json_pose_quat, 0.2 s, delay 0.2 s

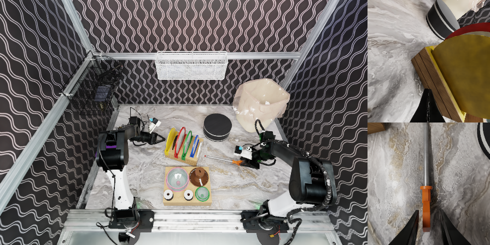R 274 -253 38, 16 47 -87, 96 -27 3, 32. L 402 189 62, 18 -85 -50, -62 -49 61, 0. Camera -130 56 870, 63 1 -77, 1 -100 -1
{"right": {"position": [0.274, -0.253, 0.038], "rotation": [0.142, -0.769, -0.586, -0.211], "gripper": 0.032}, "left": {"position": [0.402, 0.189, 0.062], "rotation": [0.440, 0.830, -0.247, 0.237], "gripper": 0.000}}

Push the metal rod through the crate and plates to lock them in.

{"right": {"position": [0.270, -0.251, 0.024], "rotation": [0.149, -0.773, -0.584, -0.198], "gripper": 0.034}}
